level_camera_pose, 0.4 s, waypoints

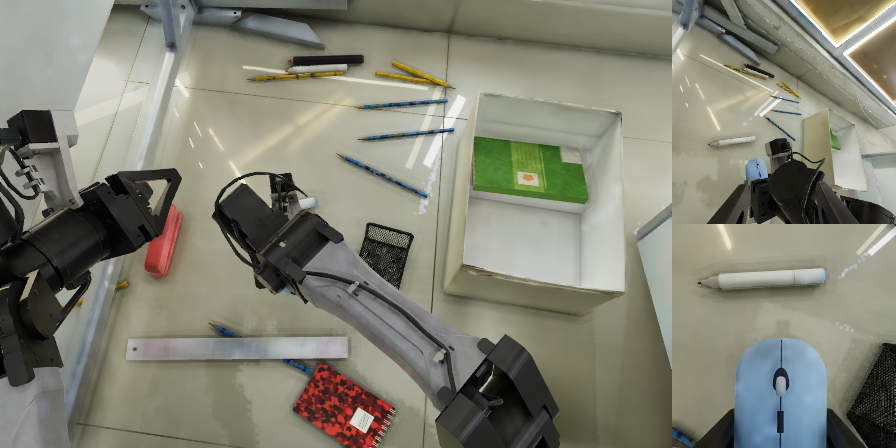R -62 755 247, -4 94 34, 99 -1 15, 57. L -188 500 241, 44 48 76, 78 -63 -5, 50. Camera 845, 0 93 37, 100 0 0
R484689312496594534599499515057 L453625310544548576578437495050

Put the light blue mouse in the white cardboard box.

R523667318493596528600506505016
